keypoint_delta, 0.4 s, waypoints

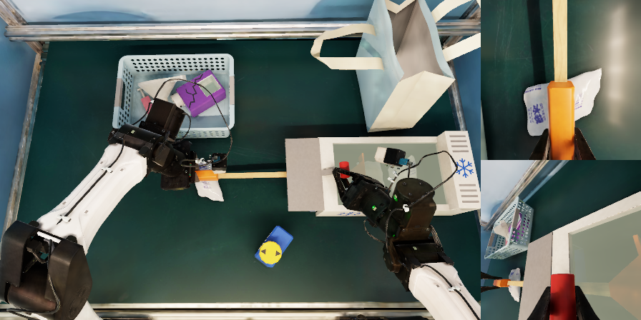R 218 747 193, -45 50 74, 75 66 0, 20. L -118 792 206, 35 94 0, 0 0 -100, 22. Camera 853, -1 96 29, 100 1 0

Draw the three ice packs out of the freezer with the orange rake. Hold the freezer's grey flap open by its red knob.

R507498501519505508488480507 L545501500500499519500499475
